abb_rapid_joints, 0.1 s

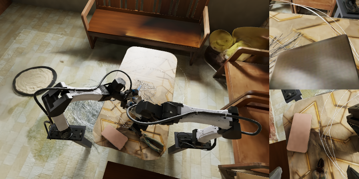R joints 83 85 78 -49 -1 21, 44 -20 484, 5 56 -82, 89 -39 -21, 91. L joints -53 103 58 1 35 20, 199 -18 369, -8 -82 -57, -99 2 12, 67. Camera -180 -16 1241, 48 1 -88, 6 -100 2
T_ROB_R: MoveAbsJ [82.6,84.9,78.0,-49.3,-0.8,20.6], vmax, fine, tool0;
T_ROB_R: g_MoveTo 90.9;
T_ROB_L: MoveAbsJ [-52.8,103.4,58.5,1.1,34.8,19.8], vmax, fine, tool0;
T_ROB_L: g_MoveTo 67.4;

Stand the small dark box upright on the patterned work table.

T_ROB_R: MoveAbsJ [85.6,94.5,86.9,-52.5,1.6,25.5], vmax, fine, tool0;
T_ROB_R: g_MoveTo 91.8;
T_ROB_L: g_MoveTo 26.0;
